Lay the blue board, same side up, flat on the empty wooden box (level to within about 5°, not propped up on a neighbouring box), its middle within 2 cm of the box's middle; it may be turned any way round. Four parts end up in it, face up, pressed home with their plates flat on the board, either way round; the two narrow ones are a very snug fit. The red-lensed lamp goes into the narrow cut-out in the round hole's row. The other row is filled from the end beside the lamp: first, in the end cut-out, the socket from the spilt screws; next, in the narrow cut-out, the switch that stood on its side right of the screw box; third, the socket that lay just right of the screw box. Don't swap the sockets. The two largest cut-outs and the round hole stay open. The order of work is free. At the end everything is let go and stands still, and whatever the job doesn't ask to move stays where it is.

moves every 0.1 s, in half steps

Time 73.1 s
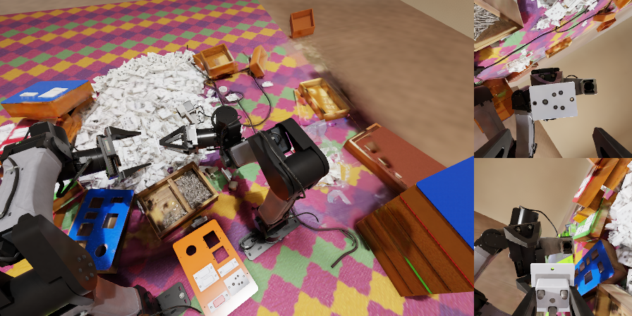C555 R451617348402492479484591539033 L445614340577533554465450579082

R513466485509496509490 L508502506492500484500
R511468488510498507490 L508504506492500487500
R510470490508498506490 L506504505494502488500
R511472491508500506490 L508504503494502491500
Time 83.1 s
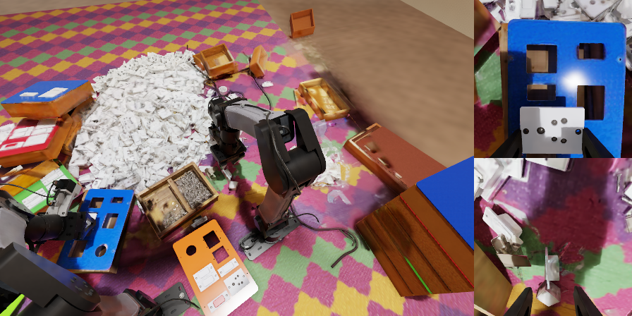C555 R495661358490599498585510552043 L395654304505591540600495501056

R502520487492496494500 L486508482492500507490
R503518485491496496500 L486508482491500506490
R503518485489496495500 L487506481491500506490
R502516487491496496500 L489506485492500504490
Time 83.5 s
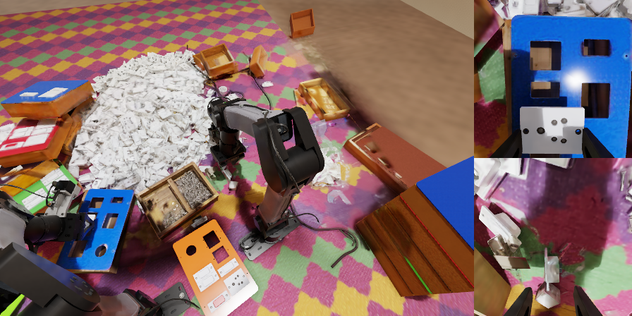C555 R495663358491600496584510553043 L394655303503592539600497501056

R500510490494498498500 L494504488493500502490
R500504493 L498504493
R501500496 L501502496
hold
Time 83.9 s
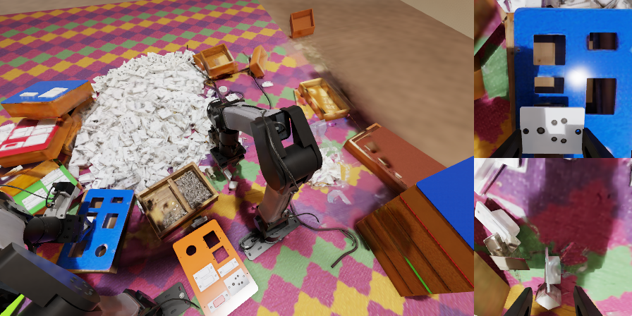C555 R495664357492600495584510554043 L393655302501593537600499501056

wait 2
R500504497498498499500 L498510496503498500490
R498510496498496499500 L494520491503498502490
R498520496 L497526490
R500530497 L498526499
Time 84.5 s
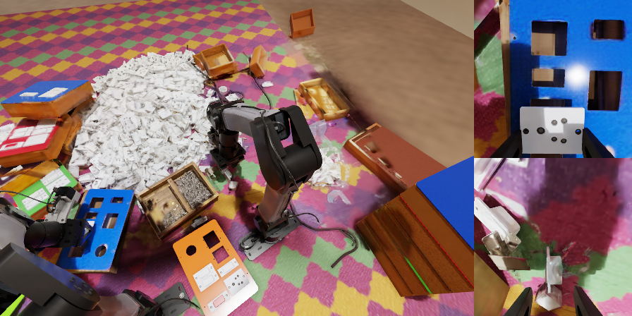C555 R495665356492600494583510555043 L393658300502593536600497502056

R499526502 L497514508505502504490
R495522506 L496512509506502505490
R496518509 L497514508
R496520509 L497516508
